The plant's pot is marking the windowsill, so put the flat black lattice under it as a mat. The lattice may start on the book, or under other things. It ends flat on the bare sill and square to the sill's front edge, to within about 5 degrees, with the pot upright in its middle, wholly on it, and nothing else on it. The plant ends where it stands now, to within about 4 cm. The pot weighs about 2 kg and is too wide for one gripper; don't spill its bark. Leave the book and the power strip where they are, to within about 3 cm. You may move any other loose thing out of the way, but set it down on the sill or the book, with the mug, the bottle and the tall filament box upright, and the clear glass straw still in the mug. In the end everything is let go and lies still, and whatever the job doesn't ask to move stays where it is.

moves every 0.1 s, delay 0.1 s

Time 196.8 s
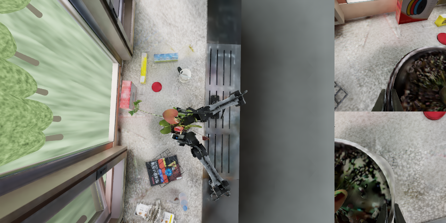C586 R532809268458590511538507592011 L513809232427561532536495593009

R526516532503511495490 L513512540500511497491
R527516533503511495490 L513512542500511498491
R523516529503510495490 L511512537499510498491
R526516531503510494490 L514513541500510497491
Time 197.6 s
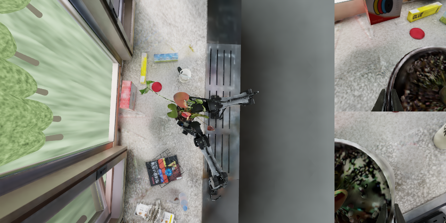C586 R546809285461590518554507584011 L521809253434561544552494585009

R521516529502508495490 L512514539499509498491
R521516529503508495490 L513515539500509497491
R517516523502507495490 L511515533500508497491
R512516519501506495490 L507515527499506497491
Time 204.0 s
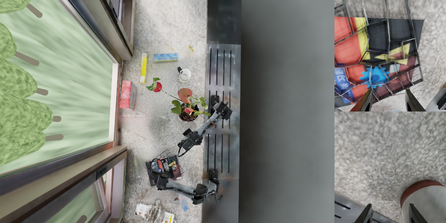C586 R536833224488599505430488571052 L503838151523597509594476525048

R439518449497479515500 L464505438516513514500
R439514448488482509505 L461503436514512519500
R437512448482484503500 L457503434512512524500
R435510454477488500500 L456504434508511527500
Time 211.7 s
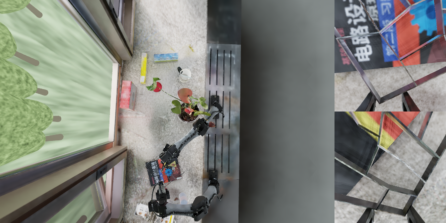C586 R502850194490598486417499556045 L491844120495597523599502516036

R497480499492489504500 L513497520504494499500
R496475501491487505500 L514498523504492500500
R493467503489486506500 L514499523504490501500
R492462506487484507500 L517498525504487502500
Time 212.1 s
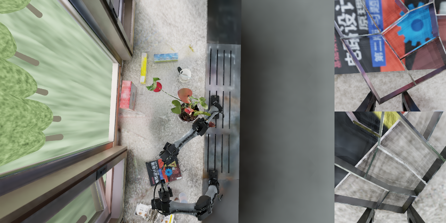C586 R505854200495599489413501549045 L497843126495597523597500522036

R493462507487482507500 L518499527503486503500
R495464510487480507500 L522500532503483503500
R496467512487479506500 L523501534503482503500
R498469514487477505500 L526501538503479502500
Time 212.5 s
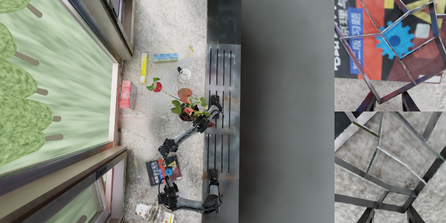C586 R505852209497599489407502536045 L508842135492597522593499536036

R499470515487476505500 L527501539503478503500
R501470516487475504500 L529501542503476503500
R503471517488474503500 L528500544502475504500
R507473518489474502500 L524499544502473506500
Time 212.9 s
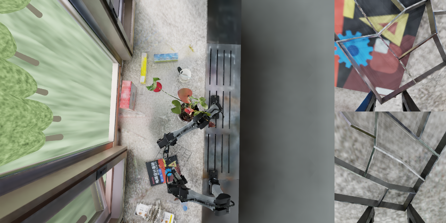C586 R503850219499599486402502518045 L526843148493598520585495553036

R511477520490474501500 L519498544502472508500
R516480522492475499500 L514497543502471509500
R515484534497477499500 L512498536499469508500
R513487541500480499500 L510500531498469508500
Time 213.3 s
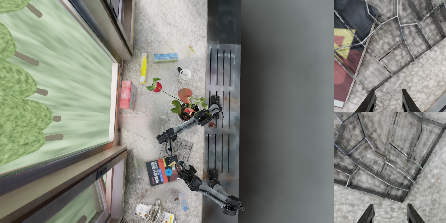C586 R505847221501597477400500494045 L541842166490597521576494565036

R513489544502481498500 L509501530497471508500
R515489540502483498500 L504502527497473509500
R518489536502484498500 L500502527498475509500
R520491534502486497500 L495503524499477509500
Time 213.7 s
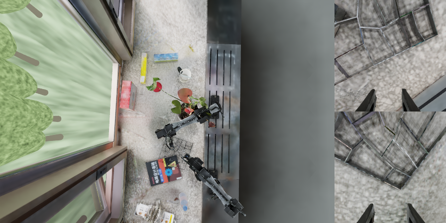C586 R504848228503597477402498479045 L554843178488598518565494576036

R519491532502488497500 L492503524499479509500
R517493530502490497500 L487503523500482510500
R517494528502492497500 L484501524501485511500
R516496525502493497500 L480503522502487511500
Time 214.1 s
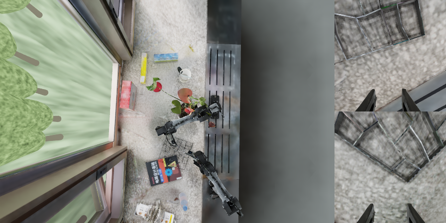C586 R505849233505597478405498469045 L560845184488598514557496582036

R514498522502494497500 L478505520502489511500
R512499521502496498500 L477506518502490511500
R512501520502497498500 L476507517502492511500
R512504520502498497500 L475509515502493511500
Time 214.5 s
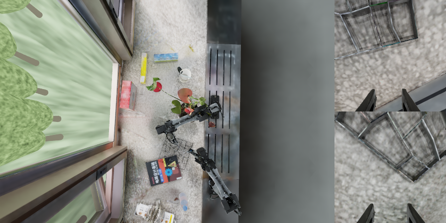C586 R506851234506597478406498465045 L562848188487598513553495585036

R511506519502499497500 L473512511502495511500
R510507518502500497500 L474515508501495511500
R512511518502500496500 L475518504500496511500
R513512518502500495500 L476519501498496510500
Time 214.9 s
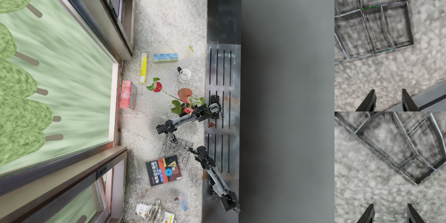C586 R506854234504597477407496464045 L562852190486598515552495585036

R514513519503500494500 L476518500498496510500
R515514519503500494500 L477516500498496509500
R516515519503501493500 L477515499498496509500
R517514519504501492500 L477511500499496509500
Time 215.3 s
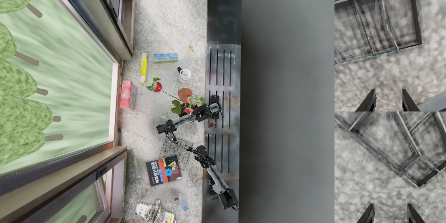C586 R506857234503597477407494464045 L562856190486598513552496586036

R516510519504501492500 L477507500499496510500
R515508519504501493500 L477505500499496510500
R516506519503501493500 L477504500499496509500
R516506519504501493500 L477504500499496509500
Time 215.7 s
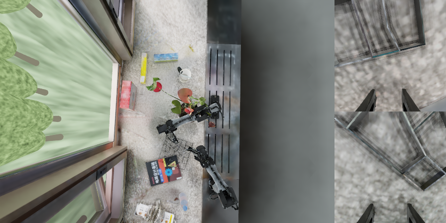C586 R506858234503597477407495464045 L562857190486598514551496586036

R517506519504501492500 L477504499499496509500
R516506518504500493500 L480503499499497508500
R516506518505500493500 L484502498499498507500
R515506518505500494500 L488502498498498505500
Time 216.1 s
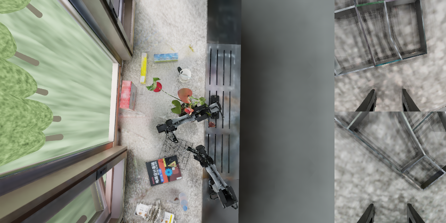C586 R506858235504597475407495465045 L558858191480597514550498587036

R515506517506500494500 L493502497498499503500
R515506517506500494500 L496502497
R515506517506500494500 L498502497
R515506517506500494500 L499501498
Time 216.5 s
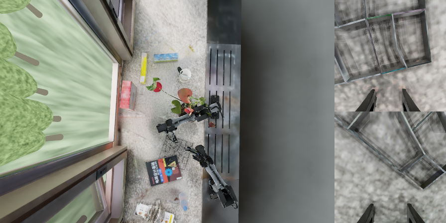C586 R506858235504597474407495465045 L557858191477596513549499587036

R515506517506500494500 L500501498
R515506517506500494500 L500501498
R515506517506500494500 L500501498
R524493517507500491500 L502498495498500499500
R532480517508500489500 L504494493497500499500
R537458514509501489500 L505489492496500498500
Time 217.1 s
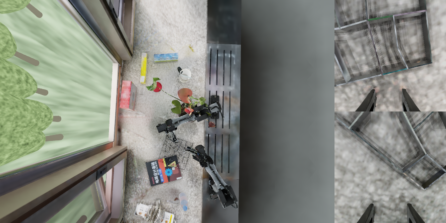C586 R509858236508597477406499465045 L557858191477596513549500587036

R535435508507501492500 L506483492497500498500
R528414502505502499500 L507475493
R524403499504503504500 L507468497499500499500
R527404503504504506500 L506460504503500500500
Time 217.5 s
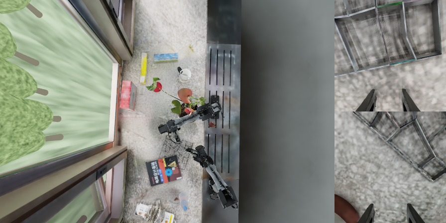C586 R515839235510598480406503465045 L558855187479598507549504587036

R530410509504505506500 L507458507504501500500
R532415515504507508500 L505461517510500497500
R532416519503508510500 L504465527515499494500
R531415523502509515500 L500474536520498491500
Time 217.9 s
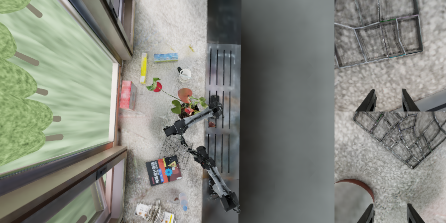C586 R520814235499598481405493468045 L558846190479597512549500587036

R529414526501510518500 L497480542524498490500
R528416531499512522500 L492486544525498490500
R526418535498515524500 L491489546525499490500
R526422542495519525500 L490490547525499489491
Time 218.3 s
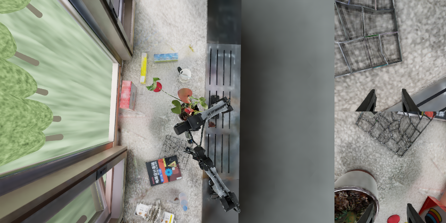C586 R527789241476595479407471477045 L555845198487595527544481588036

R524424546493522526500 L489488548526500490491
R524429553491528526500 L488486550527500490490
R523432558488532527500 L488484550527501490495
R522442564486538525500 L488483550527501490492
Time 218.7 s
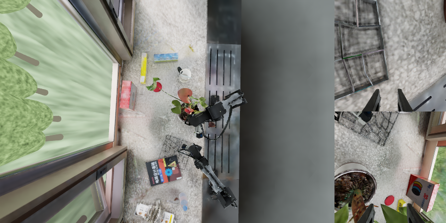C586 R535767254448583479415447500045 L551848207495590543538462584022

R520448566483542524500 L488481550527501490494
R516462564481545520495 L488479550527501490492
R513474562480546517495 L488478549527501490495
R509487558479547513500 L488476547527501490493
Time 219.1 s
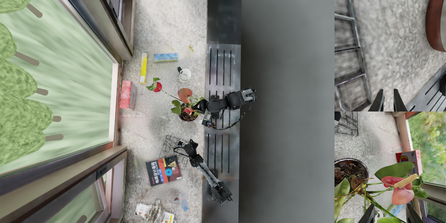C586 R542755273427568494436435541041 L547850217503582558531444577012

R508494556478547512500 L488474546527502490495
R507502554477547510500 L487471544527502490500
R508508553476547510500 L486468543527502490500
R509517549476547508500 L485466540527502490493
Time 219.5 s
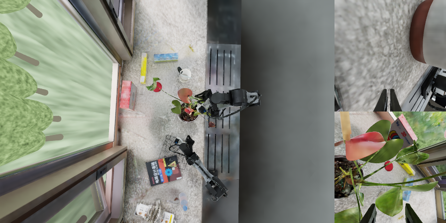C586 R546759291428567517468445577041 L542849226509569571522429567006

R510523545476545507500 L485465538527503490493
R512532541475544505500 L486467535525504491500
R514539538475544504500 L487469533524504492500
R516548530475542501500 L491476531520504494500
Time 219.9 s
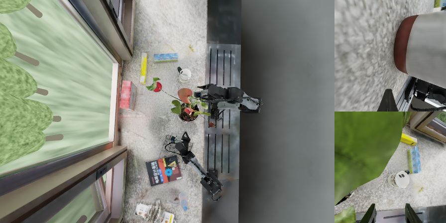C586 R551773306443575533509466594041 L537848233514555582512417554000

R518553525475541500500 L494482529517504495500
R520555518477537497500 L498488525512504497500
R522556513479534495500 L502491522509504499500
R518544506484526496500 L505491520508505500500
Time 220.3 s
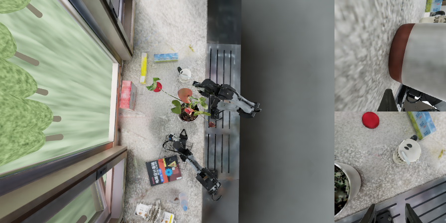C586 R558795312465589530543487589041 L534851237515549586506413549000

R515534503489520497500 L505490519508505501500
R507515502495513500500 L506487517507505501500
R503504502499508502500 L506484515507505501500
R500497503501505504500 L505481514507505502500
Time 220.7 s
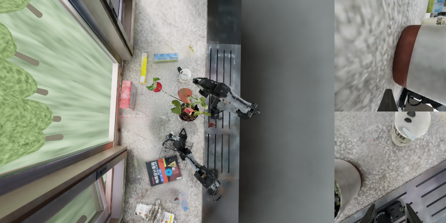C586 R562804312475594524556493583041 L535853239516549586506413548000

R501496503501503503500 L504481513507504502500
R501496503502503503500 L504481513507504502500
R501496503502503503500 L504482513507504501500
R501496502502502503500 L504484511506504501500
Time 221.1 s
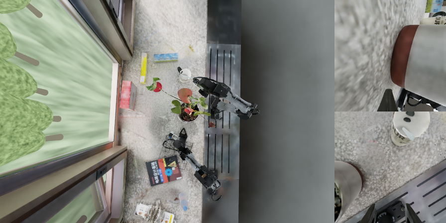C586 R561804312474593525557494582041 L535851240516547587507412546000

R501497502502501502500 L503488507504503501500
R501498502 L502494502502502500500
L501497500
L501498500
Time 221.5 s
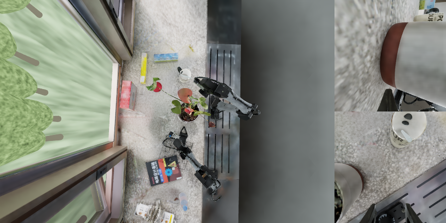C586 R562803313472592526558495581041 L536849242518543588508410543000

hold
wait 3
L499497507
L498496515501498500500
L499496521
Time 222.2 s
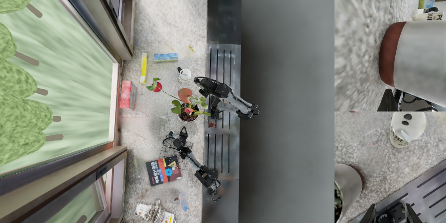C586 R562803313472592526558495581041 L535847244519542589509409541000

L500502522
L500509520498497499500
L500512519497497499500
L501513519497497500500
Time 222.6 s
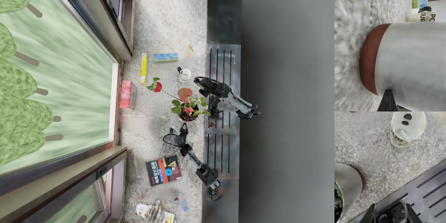C586 R562803313472592526558495581041 L536845250518541590509409540000

L504511522497498500500
L508509525
L510509525
L511509525
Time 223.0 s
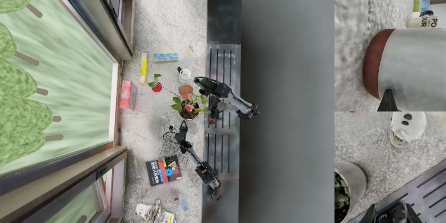C586 R562803313472592526558495581041 L536845256516542589509409541000

L512509524
L512509524499501500500
L512508525
L510509518
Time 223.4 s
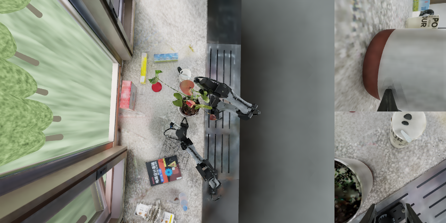C586 R562803313472592526558495581041 L537845263517541590509409540000

L509509512
L507510506
L506510504
L506510504
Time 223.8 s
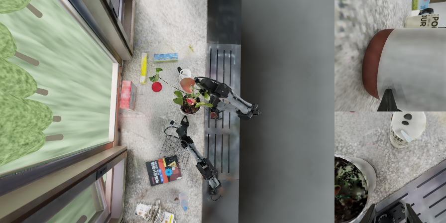C586 R562803313472593526558495581041 L538845265517541590509409540000

L506510504
L506509504
L505507503
L504504502
L503501502
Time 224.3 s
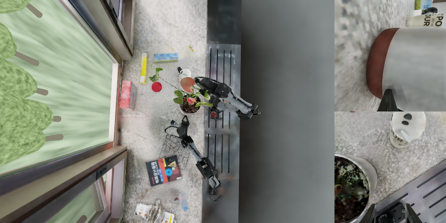C586 R562803313472593526558495581041 L539847266517542589509409542000

L503501501
L502501501
L502501501
hold
